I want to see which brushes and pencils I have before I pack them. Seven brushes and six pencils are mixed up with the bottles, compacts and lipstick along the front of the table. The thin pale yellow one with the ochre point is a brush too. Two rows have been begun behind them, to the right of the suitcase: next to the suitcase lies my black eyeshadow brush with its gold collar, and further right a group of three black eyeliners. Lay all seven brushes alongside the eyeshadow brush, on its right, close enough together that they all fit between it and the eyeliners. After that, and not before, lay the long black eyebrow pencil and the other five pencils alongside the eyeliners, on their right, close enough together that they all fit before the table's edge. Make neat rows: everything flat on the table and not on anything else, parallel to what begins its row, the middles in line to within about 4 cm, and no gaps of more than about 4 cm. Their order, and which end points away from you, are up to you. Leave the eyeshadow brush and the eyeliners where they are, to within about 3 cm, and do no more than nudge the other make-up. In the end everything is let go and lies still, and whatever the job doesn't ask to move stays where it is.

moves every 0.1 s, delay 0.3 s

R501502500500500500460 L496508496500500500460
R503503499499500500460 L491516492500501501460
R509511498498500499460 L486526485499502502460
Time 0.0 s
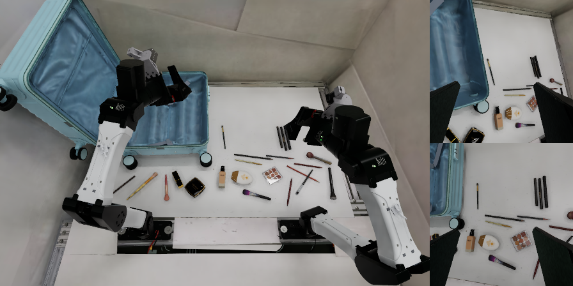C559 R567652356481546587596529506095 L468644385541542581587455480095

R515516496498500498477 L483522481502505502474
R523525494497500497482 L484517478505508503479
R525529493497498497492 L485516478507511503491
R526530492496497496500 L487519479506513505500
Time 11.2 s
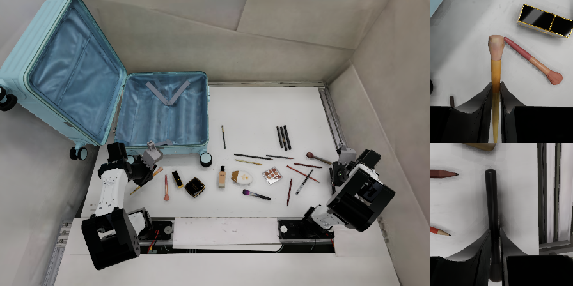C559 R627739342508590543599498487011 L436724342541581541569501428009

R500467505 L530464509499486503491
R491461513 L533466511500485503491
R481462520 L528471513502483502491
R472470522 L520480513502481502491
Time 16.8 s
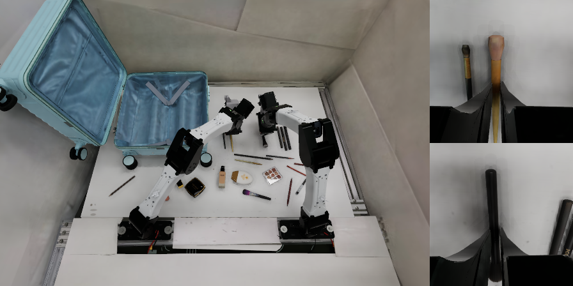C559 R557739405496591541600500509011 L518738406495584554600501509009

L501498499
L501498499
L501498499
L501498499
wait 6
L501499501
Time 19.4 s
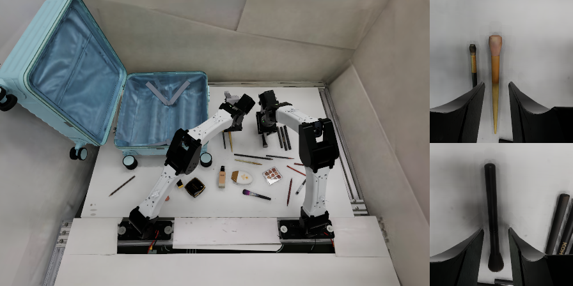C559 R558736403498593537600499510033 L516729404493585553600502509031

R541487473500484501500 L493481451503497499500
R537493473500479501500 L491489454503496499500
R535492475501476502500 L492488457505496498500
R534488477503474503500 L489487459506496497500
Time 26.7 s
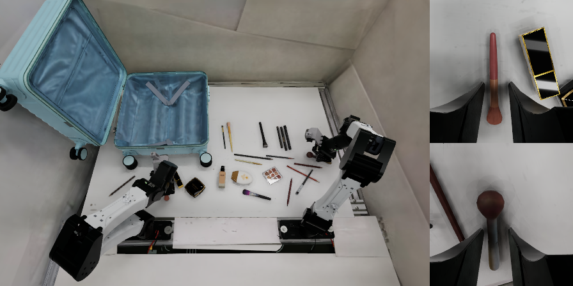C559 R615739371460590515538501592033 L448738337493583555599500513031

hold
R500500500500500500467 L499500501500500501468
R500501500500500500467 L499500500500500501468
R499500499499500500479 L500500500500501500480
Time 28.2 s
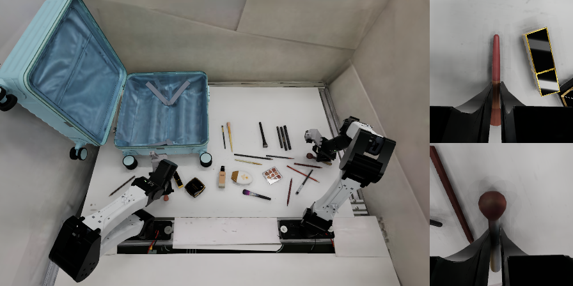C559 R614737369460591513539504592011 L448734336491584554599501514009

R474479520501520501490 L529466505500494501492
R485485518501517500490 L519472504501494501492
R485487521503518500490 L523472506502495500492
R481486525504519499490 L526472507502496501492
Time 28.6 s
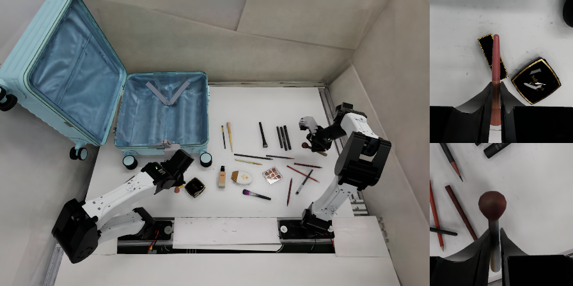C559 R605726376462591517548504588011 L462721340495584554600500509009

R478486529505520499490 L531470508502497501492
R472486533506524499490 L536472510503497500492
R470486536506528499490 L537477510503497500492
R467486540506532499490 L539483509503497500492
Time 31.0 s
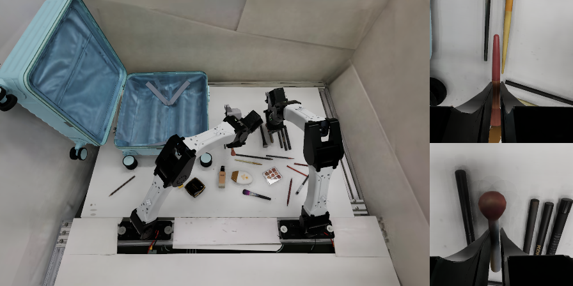C559 R565738406496593538600500510011 L519724385490584553599503515009

R498501509504501500490 L509508526499503501492
R498501508504501500490 L509506521500502499492
R498501507503501499490 L510502519501502498492
R498501507503501499490 L508498513501502498492
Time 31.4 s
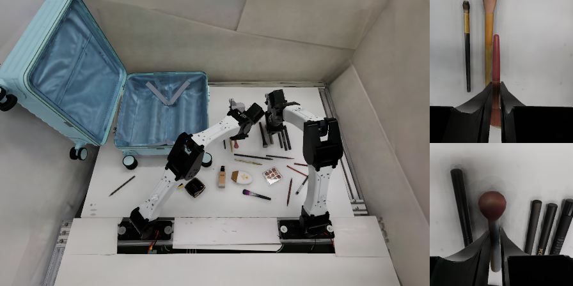C559 R566739406496593537600500510011 L522729395490584553599504514009

R498501507503501499490 L507497510502502498492
R498501507503501500490 L507498509502502497492
R499501506 L507496508502502497492
R499500504 L506499507502502497492
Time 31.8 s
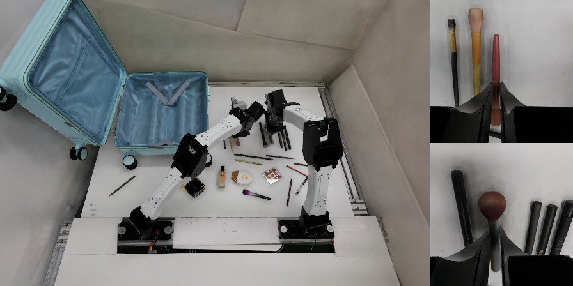C559 R565739406497592538600499510011 L525733401490584554599503514009

L505500506501502498492
L505500505501502498492
L503503503
L503505502
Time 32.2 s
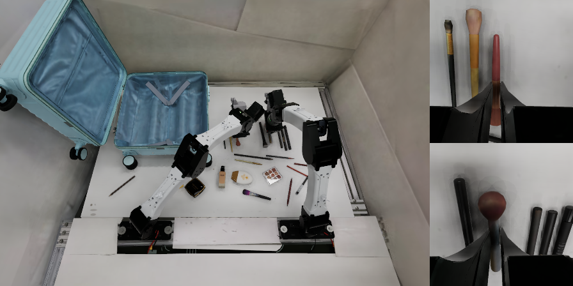C559 R565739408497592540600500509011 L525735401491584554599502514009

L502506502
L502503502
L503497503
L503497502
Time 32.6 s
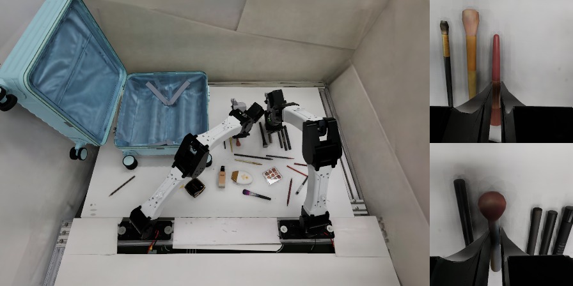C559 R565739408497591540600500509011 L525737401491584554599502514009

L502497502
L502497502
L502497502
L502497502
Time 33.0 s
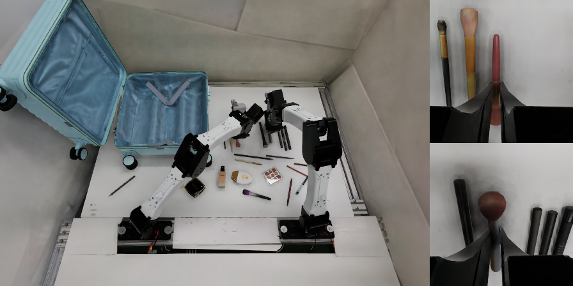C559 R565739408497591540600500509011 L525738401491584554599502513009

L502497502
L502497502
R500500499500500500518 L502497502500501499520
R500499499500500500518 L502496502500501499520
R500490499500500500517 L502493502500501499518
R500480499 L503490501
R502464495 L503478501
R504448493 L502468501
R508446487503502500500 L498459493
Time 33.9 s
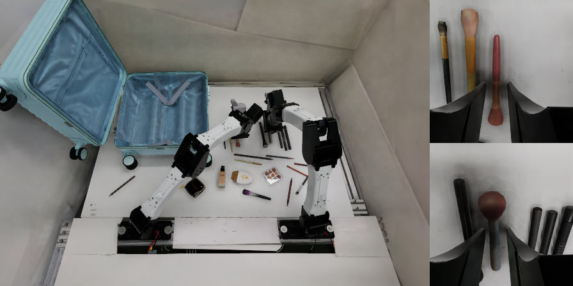C559 R565740407497592539600499509029 L525738402491584554599502513028

R511448484505503501500 L492456484
R514459480506504501500 L488458475498501502500
R518476469503506500500 L485454467
R523487462501509500500 L487449461503501498500
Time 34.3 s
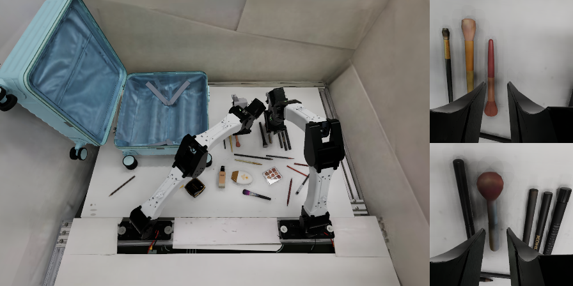C559 R566731403497592538600499509029 L526732402492584554599501513028

R526489461502512500500 L490451457505502496500
R527486464504514500500 L496455459507502494500
R526483468506516500500 L497460462508502493500
R525484470507517500500 L494465464508501494500
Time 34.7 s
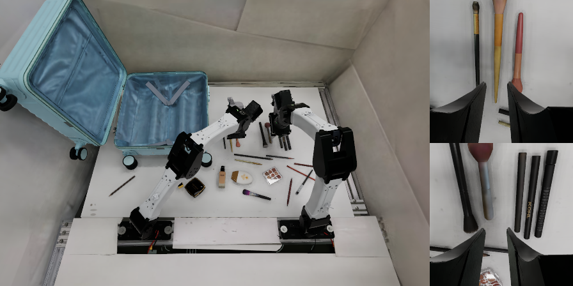C559 R571728390500594535600499504029 L518726390488586549599508511028

R525487469506519500500 L489467466508501495500
R525489467506519500500 L487465468509501495500
R525490467505520500500 L482465470509501495500
R526491465505520500500 L478466472509502495500
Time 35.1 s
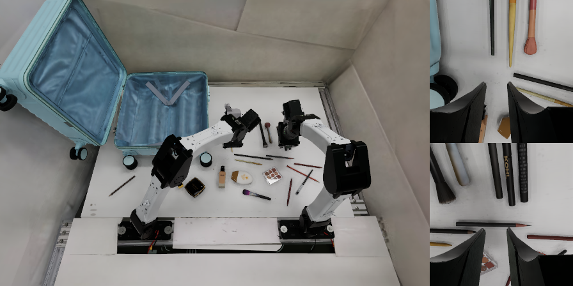C559 R578726377506593536599498490029 L514720376491586550600506507028

R526491465505521500500 L474467474509502496500
R526493461503521500500 L471469476509502496500
R526494460502520499500 L469471479509503497500
R525496459501520499500 L467473480509504498500
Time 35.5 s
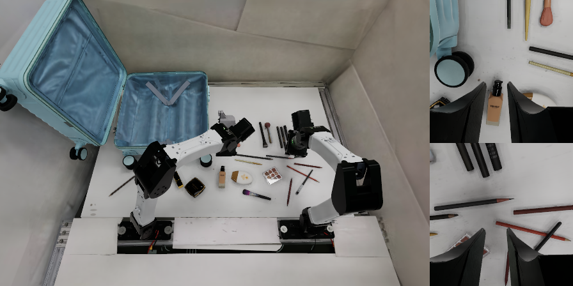C559 R584725366512592537596498472029 L506715365495585553600504504028

R523500462500519499500 L465474482508505499500
R521502465500518499500 L463475484508506499500
R518505472500517499500 L461476487508506499500
R516506477500517499500 L459478488507506500500
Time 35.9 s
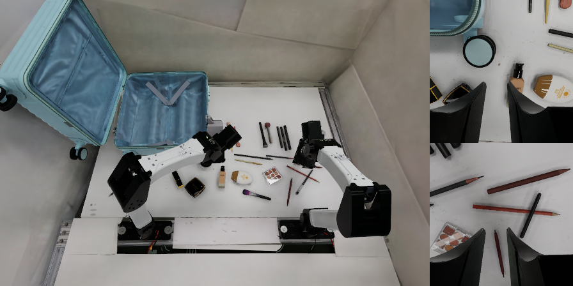C559 R591724354519591537590499456029 L495710357498583556600501502028

R513506484501515499500 L458480490506506500500
R511506489502514499500 L458482490505506500500
R509506493502510499500 L458485488504507500500
R508505497502506499500 L459485487504508500500
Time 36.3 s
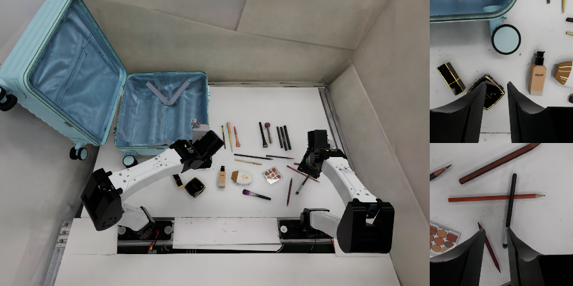C559 R594726347524591533582499443029 L483705352501580560600501497028

R507505501503504499500 L459486486503508500500
R507504503504502498500 L459488485502509501500
R506506500502502499500 L464491486501509502500
R505507496500502499500 L469494486500509502500
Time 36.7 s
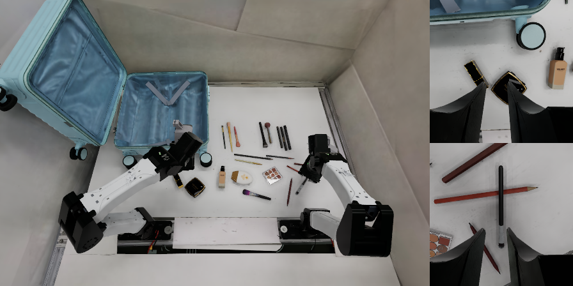C559 R596729344526592531579499438029 L469700349504576564600499494028

R505504497 L476496487499509502500
R504502499 L480497488499509502500
R505500502 L485498489499508502500
R505499502 L488498490499508501500
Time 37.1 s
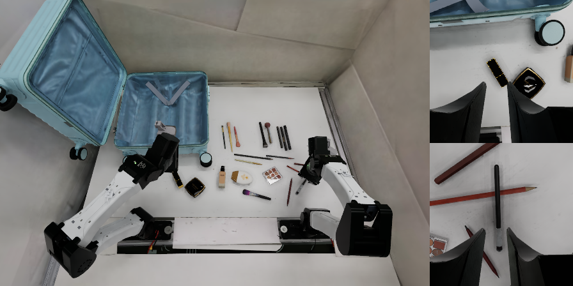C559 R596731342526592530578498438029 L457697346507575566600499492028

R505499502 L491499491499507501500
R504499501 L493499492499506501500
R503499501 L494499493500505501500
R503499501 L494498494500504500500
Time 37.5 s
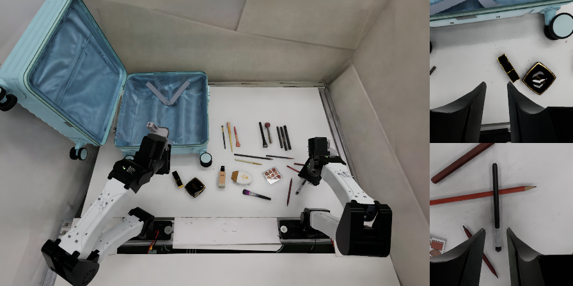C559 R596731343526592530578498437029 L452696344508575566599499488028

R502499501 L493498494500504500500
R502499501 L492497494500503500500
L496498495499504500500
L500499495499504500500
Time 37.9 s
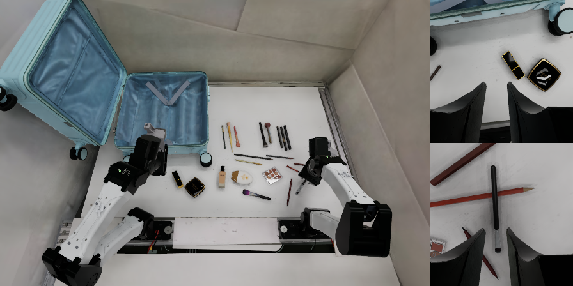C559 R597731343527592530577498436029 L450696344508575566599501487028

L502499496499504500500
L503498497
L502498498
L502497498
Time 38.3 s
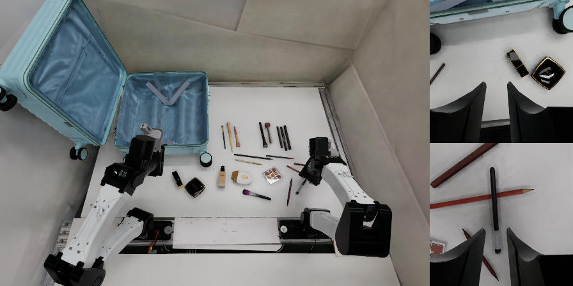C559 R597731343527591530577498436029 L447696343508575566599501487028

L502497499
L502497499
L501496500
L501496501
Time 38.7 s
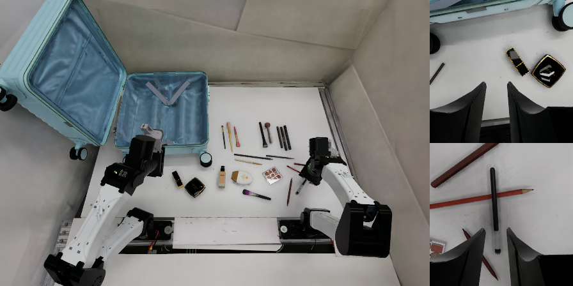C559 R597731343527591530577498436029 L448696342509576565599501485028

L501497501
L501497501
L501497501
L501497501
L501497501
L501497501
L500498501
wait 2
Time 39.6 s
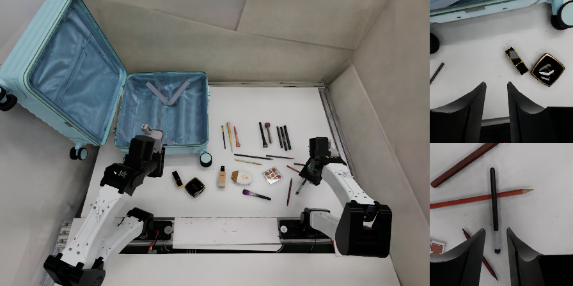C559 R597731343527591530577498437029 L448696342510575565599501484028

hold
R499502503503499500500
R498504507505498500500
R498508506505498499500
R497510506504497500500
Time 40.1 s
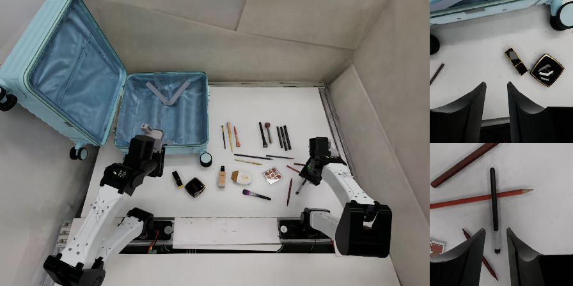C559 R597731343527591531577498437029 L448696342510575565599501484028

R497510505502497500500
R498510504
R498509504
R498510503
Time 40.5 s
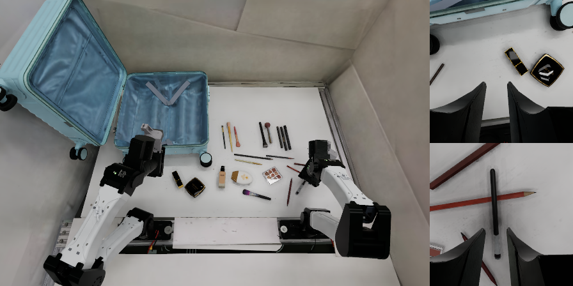C559 R597734343528590533578499437029 L448696342510575565599501484028

R497509501
R497509499499499500500
R497508497498499501500
R497508496497499501500
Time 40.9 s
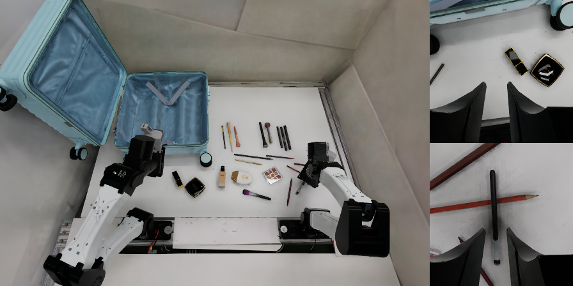C559 R597737343528590534578500438029 L448696342510575565599501484028

R497506497
R497505498
R497503500
R497502500
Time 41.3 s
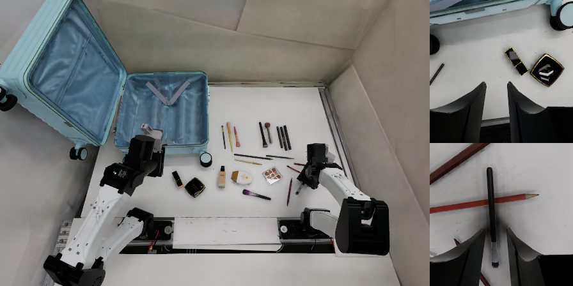C559 R597739342527591532578499438029 L448696342510575565599501484028

R497502500
R497502500
R498502500
R498502500
R498501500
R498500500
R498500500
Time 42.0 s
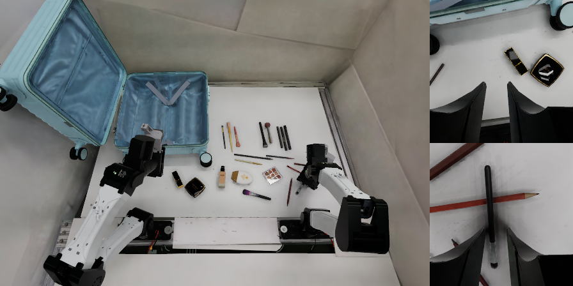C559 R597739342527591531578498438029 L448696342510575565599501484028

R498500500
R498500500
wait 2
R499501500500500500471
R499501500500500500471
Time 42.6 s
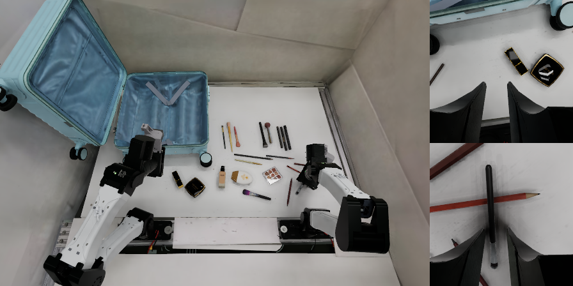C559 R597739342527591531579498438029 L448696342510575565599501484028

R499502500500500500482
R500502499500501500494
R501502499500501500494
R501501499500501500494
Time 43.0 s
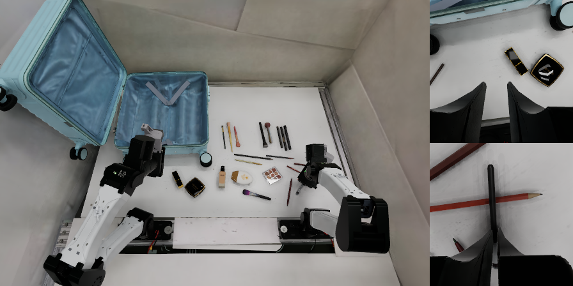C559 R596739342527591532579498439006 L448696342510575565599501484028

R501498499
R501495499
R500484499
R500474499
R491460510500500500494
R482449523501498500494
R473456530500496500494
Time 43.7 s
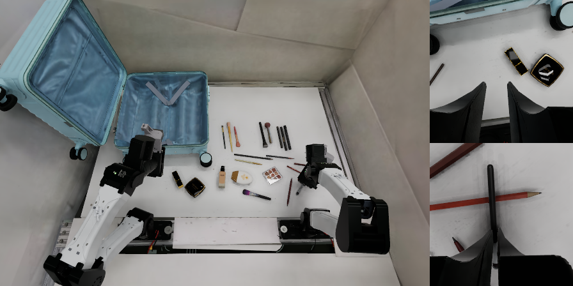C559 R596738340527591531579498439006 L448696342510575565599501484028

R472469527498497499494
R474484524497496498494
R475488526498495497494
R475489532501493497494
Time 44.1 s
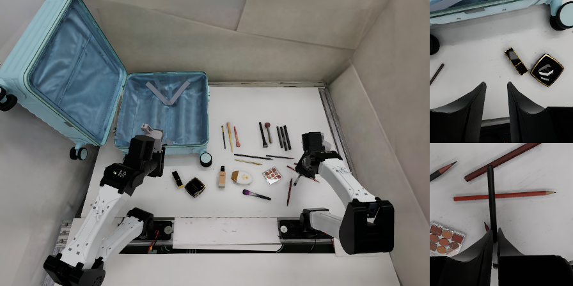C559 R588726350522591535584501446006 L448696342510575565599501484028

R474489536502492497494
R473490539503490498494
R471491542505488498494
R470490544506485499494
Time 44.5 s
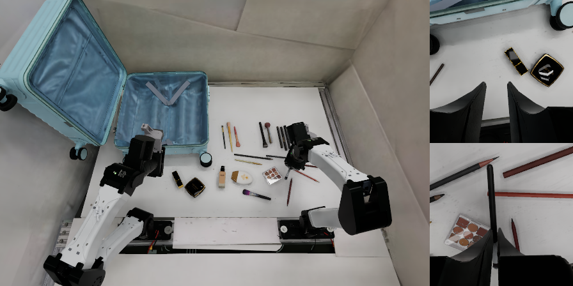C559 R579726356519593533589498454006 L448696342510575565599501484028

R468490544506483499494
R466490545505482500494
R464491545504482500494
R463492544504482501494
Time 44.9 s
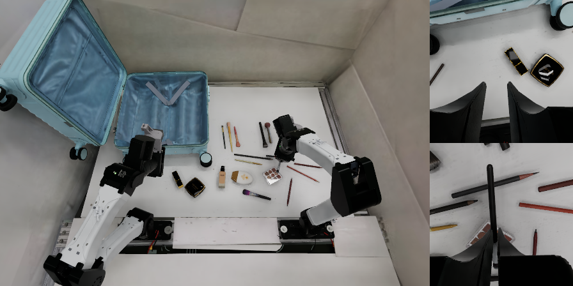C559 R570727365515593534594497466006 L448696342510575565599501484028

R463492542504482501494
R463492541504482501494
R463491542504483501494
R462492542504485501494
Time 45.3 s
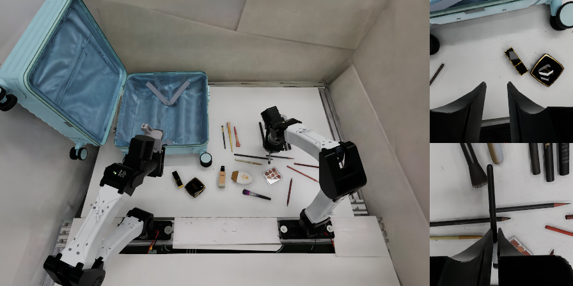C559 R558728377509592537599497485006 L448696342510575565599501484028

R463492541503486501494
R464495539502489501494
R466497536502491501494
R471501530501494500494
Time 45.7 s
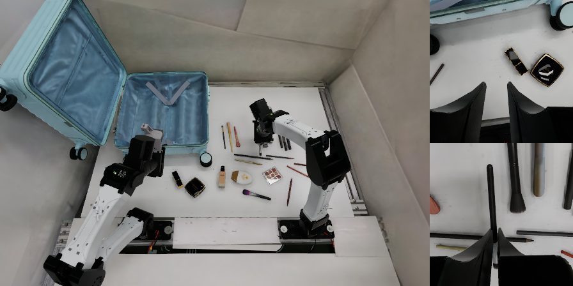C559 R549728387503592539600498499006 L448696342510575565599501484028

R476504524501496500494
R481505521502498501494
R485506519503499501494
R490501515503500501494
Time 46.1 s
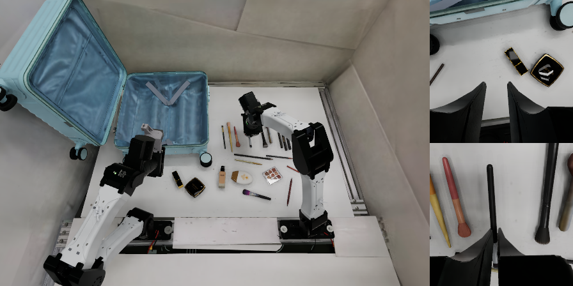C559 R537731399498591541600498507006 L448696342510575565599501484028

R491499515504500502494
R492498514505500502494
R493498514505500502494
R494501512504500502494
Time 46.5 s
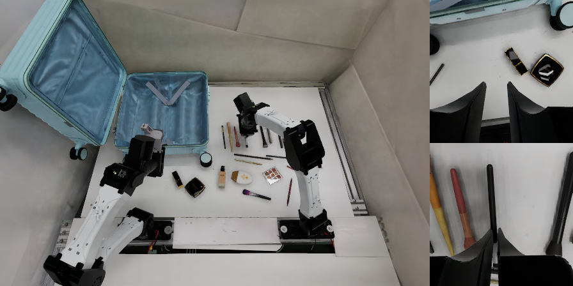C559 R535736400499592539600498509006 L448696342510575565599501484028

R495504509503500501494
R496505508
R498505505
R499506502500500500494
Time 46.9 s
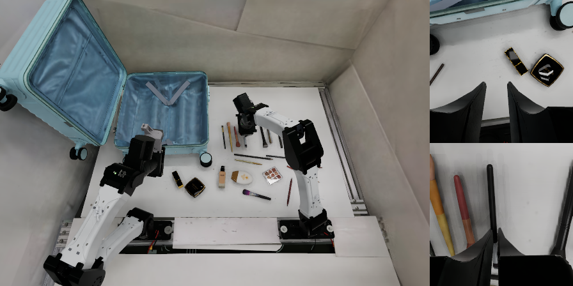C559 R534737402498591541600498509006 L448696342510575565599501484028

R501508499
R501506500
R500504500
R500501502
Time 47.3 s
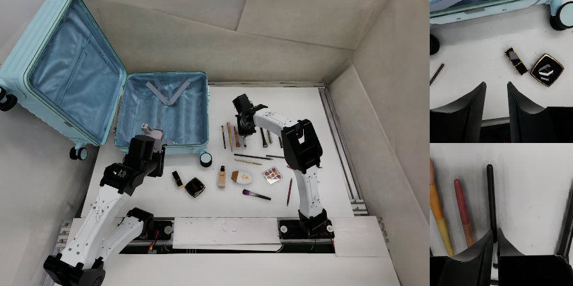C559 R534738402498591541600499509006 L448696342510575565599501484028

R499500503
R499500503
R499500503
R499500502
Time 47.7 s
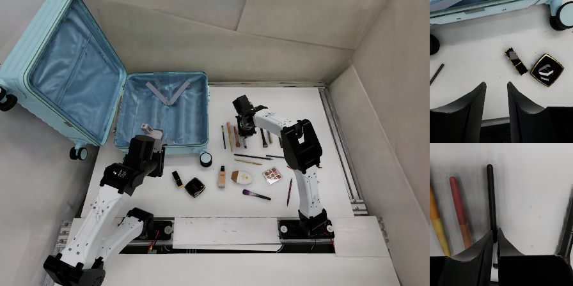C559 R534739402498591541600499509007 L448695342510575565599501484028

R499500502
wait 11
R500499501500500500517
R500499501500500500517
R500494500500500500516
R501489500
R501477499
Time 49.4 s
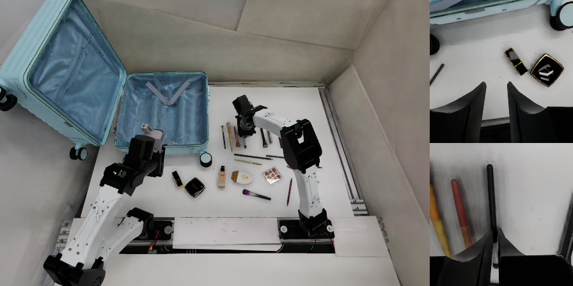C559 R534740402497591541600499509021 L448695342510575565599501484028

R502466499
R503458485499492499500
R505453471499484499500
R507460457499477499500
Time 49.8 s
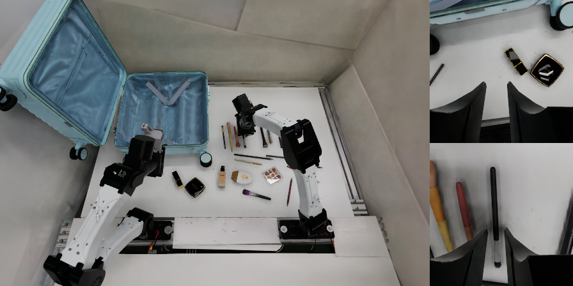C559 R533737403497591541600499509023 L448695342510575565599501484028

R506468449500473500500
R505482448499471499500
R503493453499470500500
R501497460500469500500
